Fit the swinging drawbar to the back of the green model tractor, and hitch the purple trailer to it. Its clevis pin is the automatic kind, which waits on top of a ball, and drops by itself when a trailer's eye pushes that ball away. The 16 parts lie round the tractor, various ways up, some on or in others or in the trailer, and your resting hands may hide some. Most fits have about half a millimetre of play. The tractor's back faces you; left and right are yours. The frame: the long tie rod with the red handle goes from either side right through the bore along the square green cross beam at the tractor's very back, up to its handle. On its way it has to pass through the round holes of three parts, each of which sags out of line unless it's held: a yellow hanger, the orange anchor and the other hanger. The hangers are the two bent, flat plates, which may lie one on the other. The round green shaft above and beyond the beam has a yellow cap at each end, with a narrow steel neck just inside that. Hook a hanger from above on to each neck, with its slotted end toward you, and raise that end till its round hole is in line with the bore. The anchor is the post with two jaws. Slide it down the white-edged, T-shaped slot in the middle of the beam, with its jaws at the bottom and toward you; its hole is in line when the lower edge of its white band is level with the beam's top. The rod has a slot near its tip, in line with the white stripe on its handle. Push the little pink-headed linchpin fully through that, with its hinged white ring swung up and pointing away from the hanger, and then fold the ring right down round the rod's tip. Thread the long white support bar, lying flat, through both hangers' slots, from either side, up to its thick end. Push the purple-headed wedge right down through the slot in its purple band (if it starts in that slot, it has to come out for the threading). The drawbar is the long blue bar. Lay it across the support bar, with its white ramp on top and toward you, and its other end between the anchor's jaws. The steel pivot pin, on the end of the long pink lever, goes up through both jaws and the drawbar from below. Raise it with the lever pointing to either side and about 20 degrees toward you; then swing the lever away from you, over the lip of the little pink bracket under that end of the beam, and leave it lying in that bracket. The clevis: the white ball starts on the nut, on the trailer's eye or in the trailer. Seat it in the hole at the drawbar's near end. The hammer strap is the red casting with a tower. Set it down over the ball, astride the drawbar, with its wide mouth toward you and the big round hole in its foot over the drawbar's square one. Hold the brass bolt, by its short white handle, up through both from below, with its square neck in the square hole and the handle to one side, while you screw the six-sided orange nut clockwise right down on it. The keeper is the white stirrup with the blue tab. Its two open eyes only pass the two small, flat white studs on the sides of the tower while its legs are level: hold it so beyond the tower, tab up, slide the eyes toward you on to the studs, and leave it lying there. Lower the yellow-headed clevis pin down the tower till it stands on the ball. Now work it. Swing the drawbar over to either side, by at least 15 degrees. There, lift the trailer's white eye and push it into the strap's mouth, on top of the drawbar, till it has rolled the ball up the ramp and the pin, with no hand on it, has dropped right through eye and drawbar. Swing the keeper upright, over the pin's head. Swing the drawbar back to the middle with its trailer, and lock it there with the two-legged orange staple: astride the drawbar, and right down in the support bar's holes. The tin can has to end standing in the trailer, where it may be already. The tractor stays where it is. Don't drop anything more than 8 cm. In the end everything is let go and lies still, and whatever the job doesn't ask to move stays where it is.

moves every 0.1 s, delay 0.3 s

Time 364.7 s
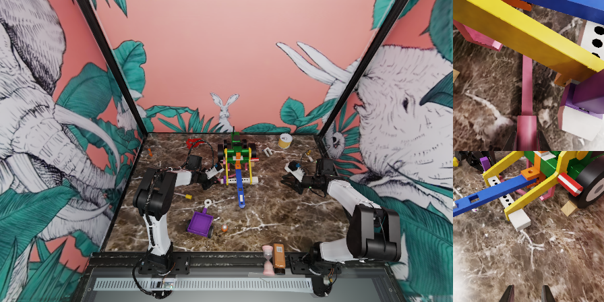C551 R569689357427554541549500587022 L493716371566570529541499409016

L498501502
hold
hold
hold
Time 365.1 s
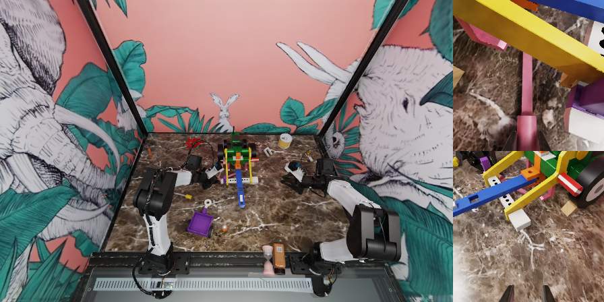C551 R569689357427554541549500587022 L493716372564570530542500409016

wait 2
L500499499
L500497499
L500495499
L499493499
L500493499
L500493499
L500492500
L500492500
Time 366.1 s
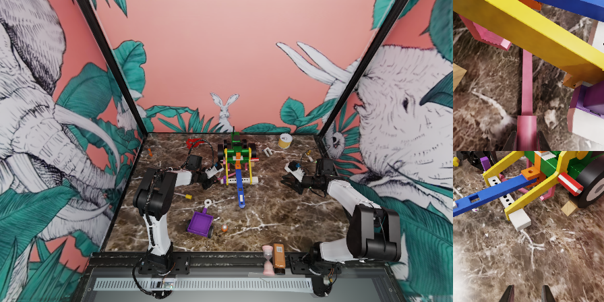C551 R569689357427554541549500587022 L493716372564571531543500410016

L500492500
L500492501
L500492501
L500492501
L500493501
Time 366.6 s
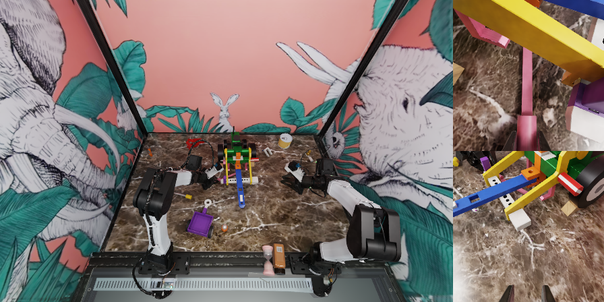C551 R569689357427554541549500587022 L493717372564571530543499410016

L501494501
L501497501
hold
hold
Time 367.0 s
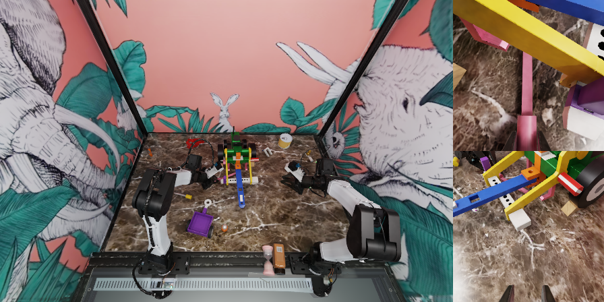C551 R569689357427554541549500587022 L493715372564571530543500410016

hold
L500495500
L500490500
L500490500
L500493500
hold
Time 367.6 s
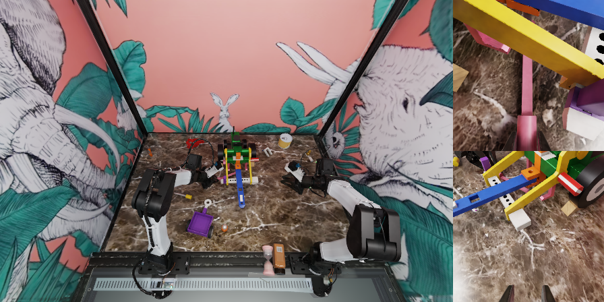C551 R569689357427554541549501587022 L493714372564571530543500410016

hold
hold
L500496500
L500491500
